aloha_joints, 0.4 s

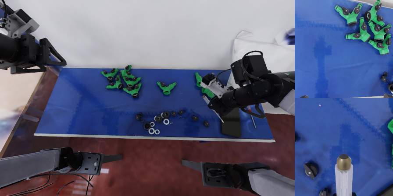R joints 9 77 53 -52 -7 -29, 256 -240 86, 19 17 -97, 64 -77 -1, 12. L joints 9 81 98 -87 14 -3, 282 319 277, 35 -18 -92, 13 -96 23, 77. Camera 58 -4 548, 42 6 -90, 7 -100 -4
[0.159, 1.416, 1.718, -1.522, 0.245, -0.045, 0.84, 0.160, 1.348, 0.924, -0.915, -0.124, -0.509, 0.13]

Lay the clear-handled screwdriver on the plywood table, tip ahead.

[0.118, 1.503, 1.695, -1.592, 0.469, -0.267, 0.74, 0.283, 1.183, 0.816, -0.704, -0.306, -0.506, 0.07]
